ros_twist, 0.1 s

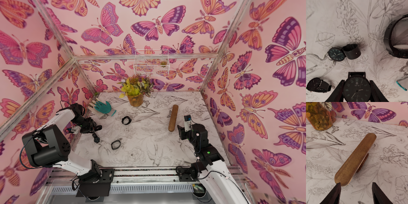R 250 -241 176, 83 21 -52, 25 -97 -1, 50. L 271 398 91, 3 -12 -99, 95 30 -1, 40. Camera -53 -51 798, 64 0 -77, -1 -100 -1

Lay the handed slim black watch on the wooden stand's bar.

right_twist: {linear: {x: -0.030, y: 0.195, z: -0.005}, angular: {x: -0.01, y: -0.05, z: 0.13}}
right_gripper: {position: 0.050}
left_twist: {linear: {x: 0.021, y: -0.209, z: 0.010}, angular: {x: -0.03, y: -0.05, z: -1.15}}
left_gripper: {position: 0.000}
